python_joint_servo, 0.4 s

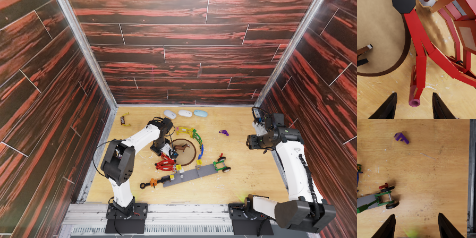R joints -7 71 74 -71 -3 -7, 265 -330 234, 38 0 -92, 0 -100 0, 60. L joints -28 105 79 -64 0 98, 291 153 90, -2 2 -100, -81 59 2, 45. Camera -114 51 911, 62 0 -78, 0 -100 0
right.servo_j([-0.122, 1.241, 1.298, -1.238, -0.050, -0.122])
right.gripper.move(0.060)
left.servo_j([-0.488, 1.831, 1.373, -1.121, -0.006, 1.705])
left.gripper.move(0.045)

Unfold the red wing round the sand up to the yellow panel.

left.servo_j([-0.482, 1.821, 1.309, -1.043, 0.001, 1.694])
left.gripper.move(0.046)
